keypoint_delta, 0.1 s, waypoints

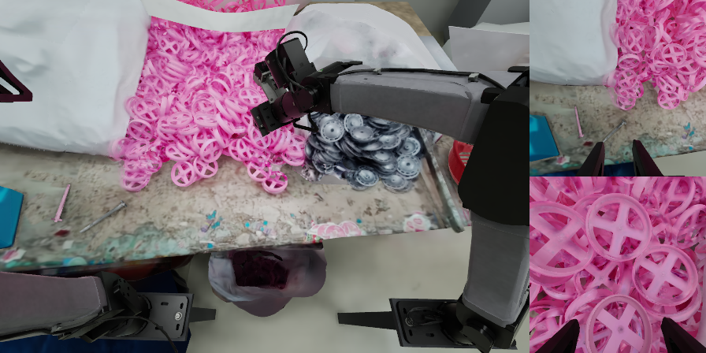R 9 421 443, -35 77 54, 83 0 55, 77. L -380 218 281, 3 88 48, 100 -2 -3, 27. Camera 522, 0 85 53, 100 0 0

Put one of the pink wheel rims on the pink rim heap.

R500474493492492507501493509 L501500499503500502494500501
